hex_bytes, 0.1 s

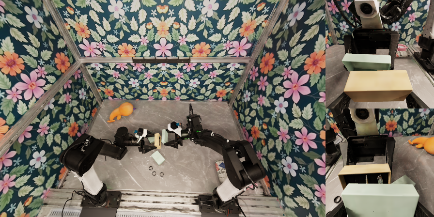R 1 690 393, -95 30 2, 4 4 100, 82. L -66 697 373, 100 5 2, 2 -2 -100, 76. Camera 853, -2 74 67, 100 3 0

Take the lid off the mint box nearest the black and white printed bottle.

7C08337FD7C3734846262800800800800800800337
